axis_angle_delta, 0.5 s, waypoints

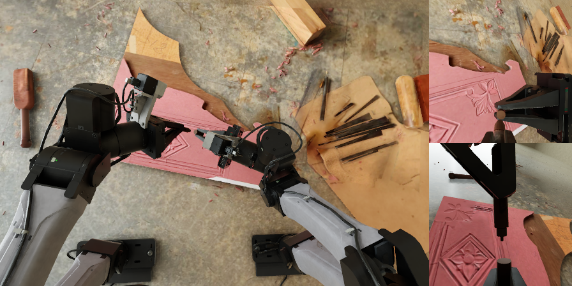R 289 6 142, 44 88 -20, 88 -37 30, 10. L 290 61 198, 35 -73 -59, -47 -68 56, 11. Camera 145 14 702, 21 -7 -97, -2 -100 6

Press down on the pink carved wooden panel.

right position: 0.1 0.0 0.1; rotation: -0.31 -0.95 -0.07 0.4; gripper: 0.0
left position: 0.0 -1.0 -1.1; rotation: 0.57 0.11 -0.81 0.1; gripper: 0.0
